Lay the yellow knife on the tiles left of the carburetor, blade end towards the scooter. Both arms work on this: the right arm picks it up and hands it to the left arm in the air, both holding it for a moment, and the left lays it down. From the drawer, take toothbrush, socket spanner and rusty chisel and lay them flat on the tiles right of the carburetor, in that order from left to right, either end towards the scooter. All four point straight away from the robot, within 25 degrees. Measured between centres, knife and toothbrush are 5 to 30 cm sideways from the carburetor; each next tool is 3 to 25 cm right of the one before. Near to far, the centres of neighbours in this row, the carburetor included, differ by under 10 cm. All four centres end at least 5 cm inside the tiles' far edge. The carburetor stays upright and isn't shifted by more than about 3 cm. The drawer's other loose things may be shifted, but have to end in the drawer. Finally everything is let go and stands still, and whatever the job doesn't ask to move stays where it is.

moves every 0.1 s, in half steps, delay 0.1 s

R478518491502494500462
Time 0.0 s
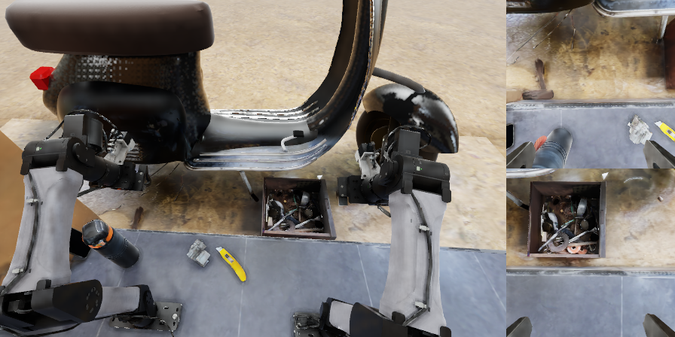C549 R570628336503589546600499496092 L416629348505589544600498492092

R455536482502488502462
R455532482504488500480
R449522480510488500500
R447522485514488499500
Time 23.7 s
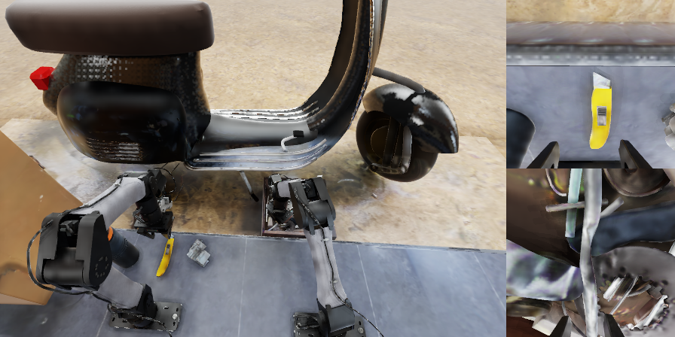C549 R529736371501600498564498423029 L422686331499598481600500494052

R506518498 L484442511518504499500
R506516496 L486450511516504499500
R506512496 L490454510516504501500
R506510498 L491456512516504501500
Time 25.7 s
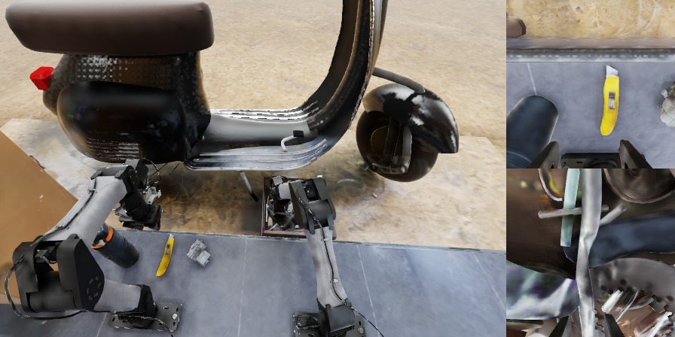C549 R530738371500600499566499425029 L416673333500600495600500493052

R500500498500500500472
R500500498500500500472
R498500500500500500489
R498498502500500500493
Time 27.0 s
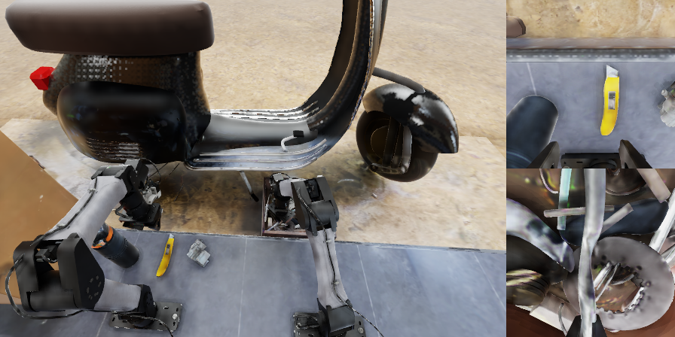C549 R530731369501600497566497425009 L416673333500600495600500493052

R496436510
R497452512
R497456514506500500493
R495456518508500500493
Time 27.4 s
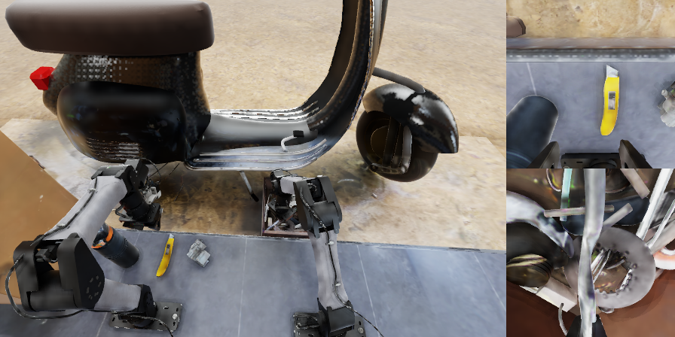C549 R530727368501600496566496425009 L416673333500600495600500493052

R495456518508500500493
R495458520508500502493
R497466518508500500493
R500482510
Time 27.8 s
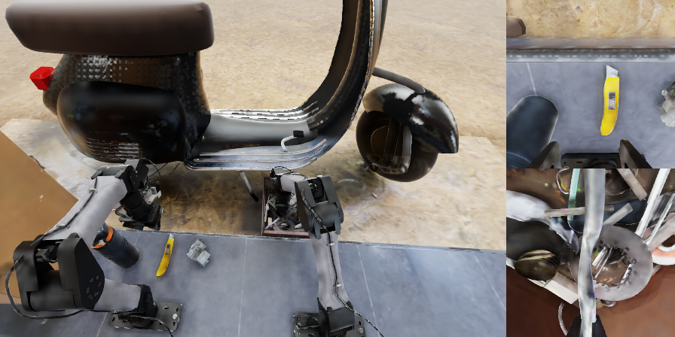C549 R530722370501600498566498425009 L416673333500600495600500493052

hold
R502506500
R500506500
R502506500
R502506500
R502506500
R500504500
R502504500
R502504500
R502504500
R500504500
R500504500
R500504500
R500504500
R500504500
R500504500
R498470498500494500493
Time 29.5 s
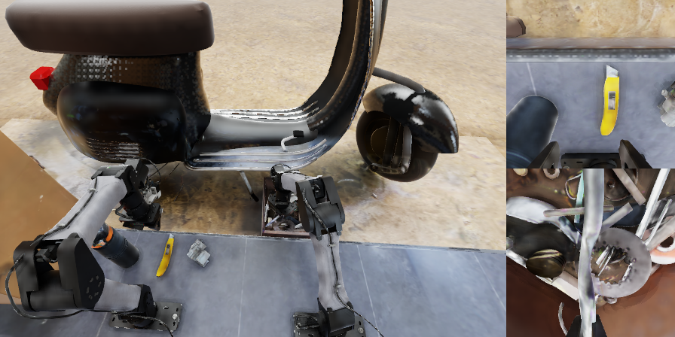C549 R530720371501600499566499425009 L416673333500600495600500493052

R498436496500486500493
R494392492502474500493
R492352490502464500493
R477336471504456500493
R465340448504448500493
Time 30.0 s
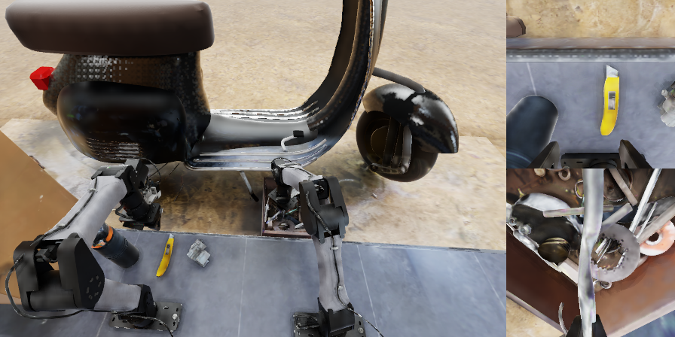C549 R530708372501600501572500430009 L416673333500600495600500493052

R458386416498450498493
R455426404494454496493
R461460398492460494493
R478484419490470494493
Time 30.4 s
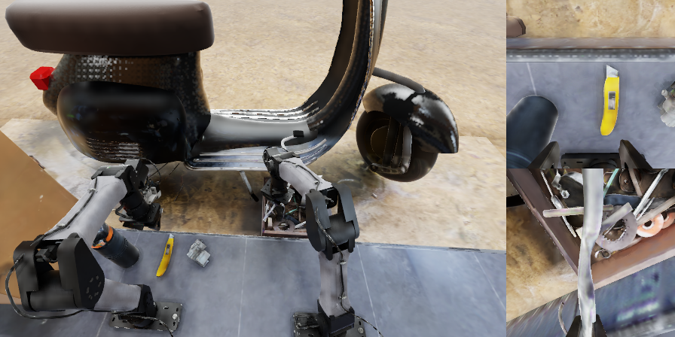C549 R522689364500600506585503447009 L416673333500600495600500493052

R476492425494474496493
R472492423496476496493
R462494412498472498493
R465490436502476500493
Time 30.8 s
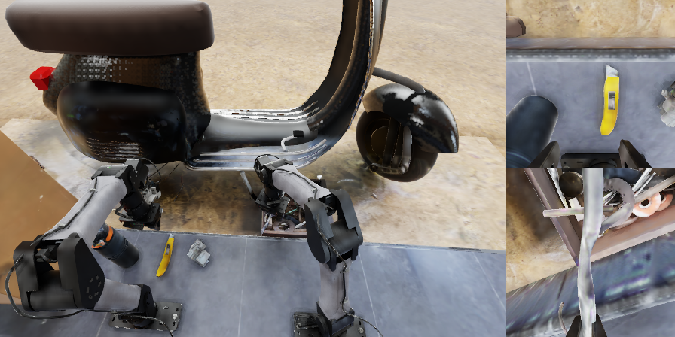C549 R517688353502600501590499457009 L416673333500600495600500493052

R467492440504478502493
R465496440504480502493
R458498426504478502493
R461496444504482502493
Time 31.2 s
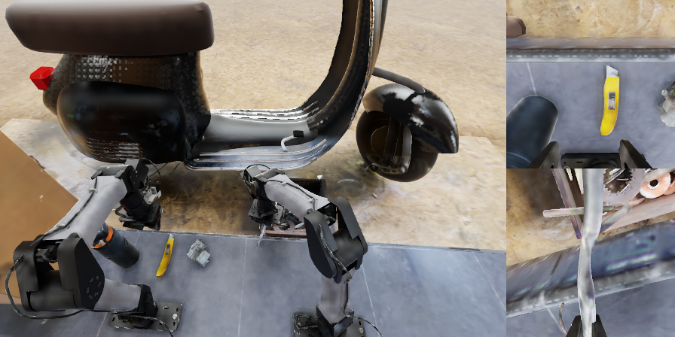C549 R511688342503600501595497468009 L416673333500600495600500493052

R463496446506484504493
R463498442506484504493
R460500426504482502493
R465498444504484504493
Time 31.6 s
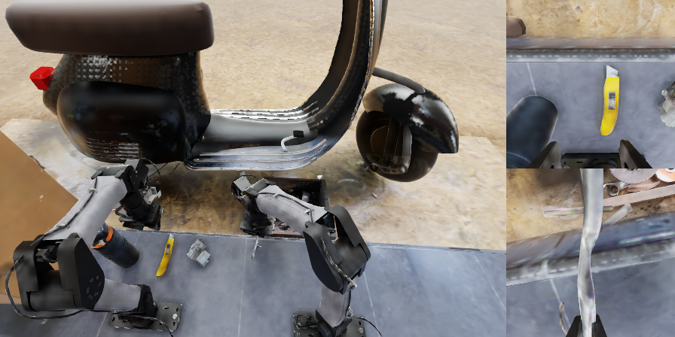C549 R505688332503600502598497478008 L416673333500600495600500493052

R467504445504486504493
R467514444506484504493
R465518436504482502493
R467514445504482504493
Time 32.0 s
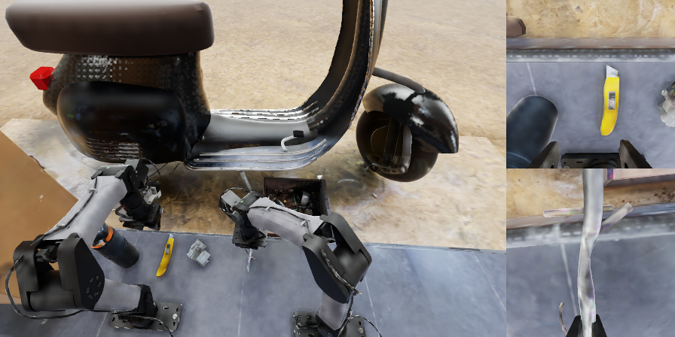C549 R499689323503600503599497488008 L416673333500600495600500493052

R478520469504492504493
R491528484504498504493
R493534488
R493534486
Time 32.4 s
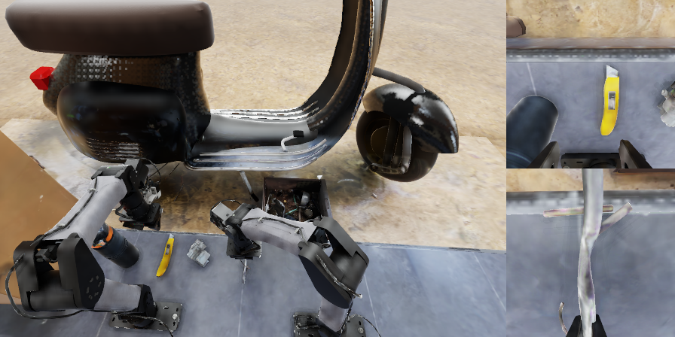C549 R495692318503600504600498494008 L416673333500600495600500493052

R493532488
R495532488
R500528490
R502532490
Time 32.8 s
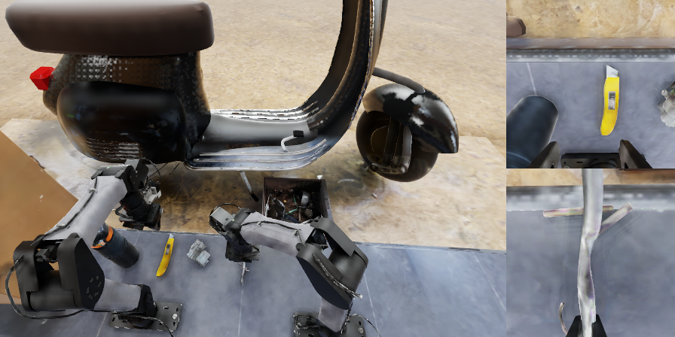C549 R494695317501600505600499494008 L416673333500600495600500493052

R504534492
R506538490
R506538490
R508534490
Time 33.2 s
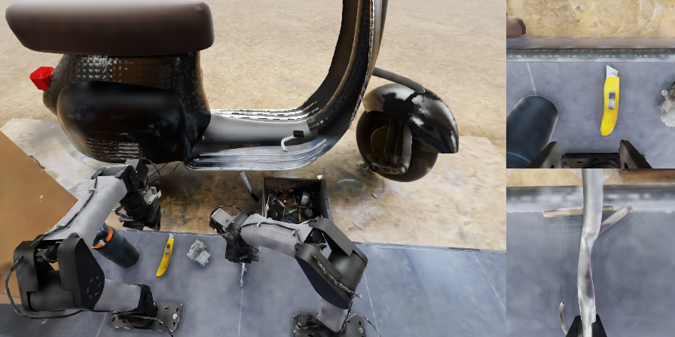C549 R493696317500600506600500493008 L416673333500600495600500493052

R506528490
R508524490
R507524488
R507524488
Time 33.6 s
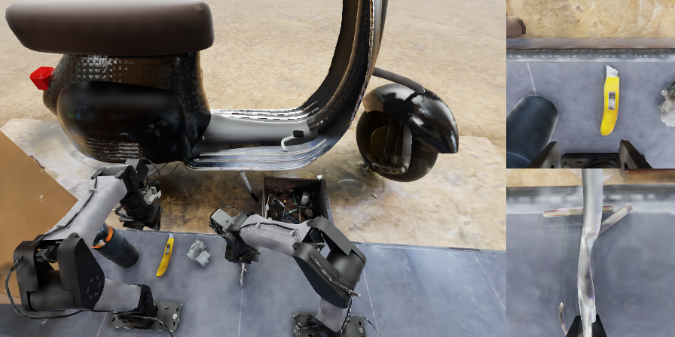C549 R493697317500600506600501493008 L416673333500600495600500493052

R509524488
R508520490
R504510496
hold
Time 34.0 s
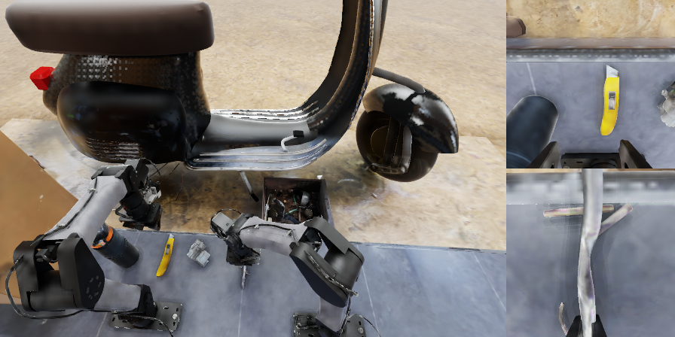C549 R494700316502600505600499494008 L416673333500600495600500493052

hold
hold
hold
hold
R502500498500500500525
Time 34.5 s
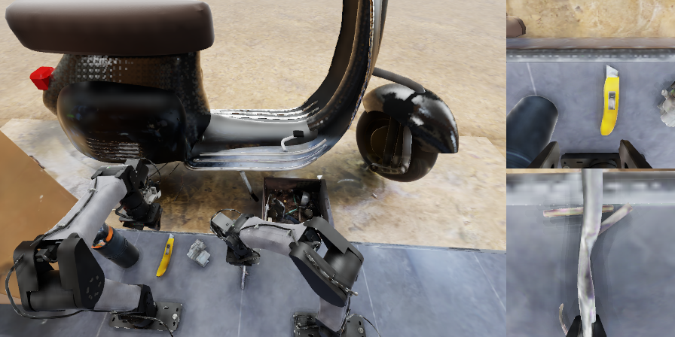C549 R494700316501600505600499494008 L416673333500600495600500493052

R502500498500500500525
R500500498500500500518
hold
hold
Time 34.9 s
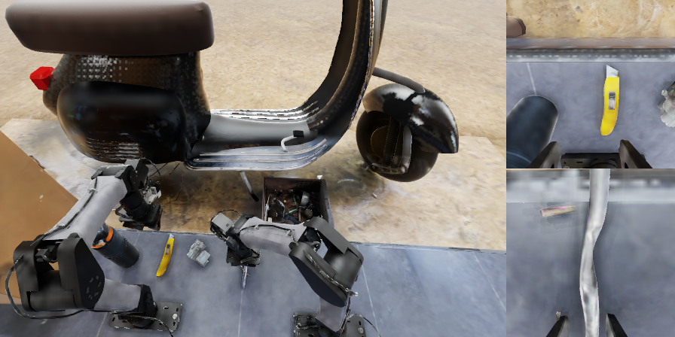C549 R494700316502600505600499494032 L416673333500600495600500493052

hold
R500466504502504500500
R502434504502508500500
R523420521506516498500
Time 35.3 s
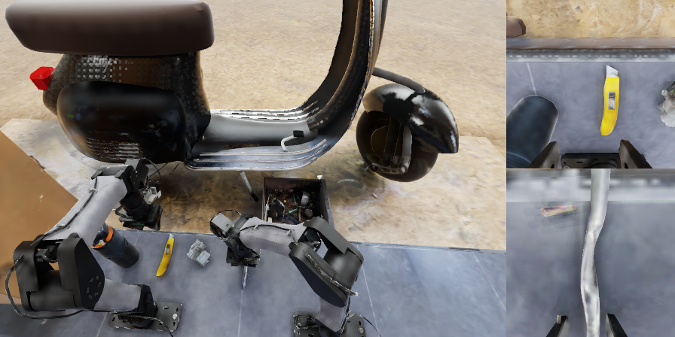C549 R494700316502600505600498493032 L416673333500600495600500493052

R540412540508524500500
R556420545510528498500
R571440555508528496500
R573458557508526496500
